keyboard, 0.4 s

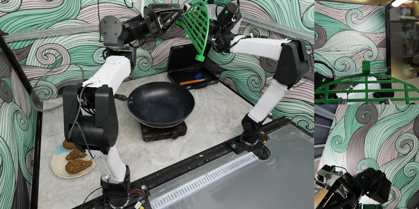R 81 180 699, -93 -24 -28, -32 89 31, 13. L 54 112 543, 93 -36 8, 10 3 -99, 37. Camera 665, 0 64 77, 100 1 0

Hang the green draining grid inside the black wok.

R> x13 L> x1
